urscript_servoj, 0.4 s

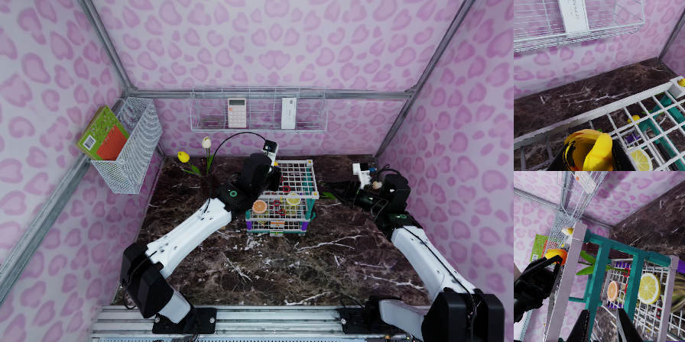R joints -2 71 47 6 -56 53, 345 -177 279, 56 81 -18, 21 -35 -91, 21. L joints -41 91 85 -18 -14 -7, 398 13 321, 82 -40 -41, -43 -90 2, 29. Camera -81 59 886, 63 1 -77, 0 -100 -1
servoj([-0.0412, 1.2317, 0.8213, 0.1115, -0.9858, 0.9278]) # right
rq_move(196) # right
servoj([-0.7176, 1.5877, 1.4823, -0.3210, -0.2480, -0.1258]) # left
rq_move(176) # left

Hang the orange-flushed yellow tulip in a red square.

servoj([-0.7161, 1.5871, 1.4823, -0.3209, -0.2476, -0.1258]) # left
rq_move(134) # left
